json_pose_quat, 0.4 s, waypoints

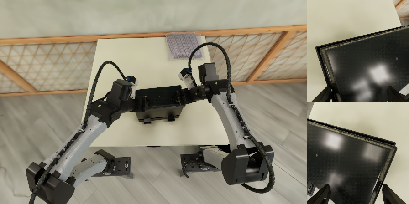R 266 -125 194, 32 52 -79, 41 -83 -39, 75. L 252 56 197, 51 -45 -74, -28 -89 35, 78. Camera -102 -1 859, 47 0 -89, -4 -100 -2
{"right": {"position": [0.266, -0.125, 0.194], "rotation": [0.244, -0.932, -0.162, -0.215], "gripper": 0.075}, "left": {"position": [0.252, 0.056, 0.197], "rotation": [0.213, 0.928, -0.086, 0.293], "gripper": 0.078}}

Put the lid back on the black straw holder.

{"right": {"position": [0.257, -0.099, 0.211], "rotation": [0.290, -0.914, -0.179, -0.222]}, "left": {"position": [0.252, 0.030, 0.213], "rotation": [0.298, 0.896, -0.149, 0.294]}}
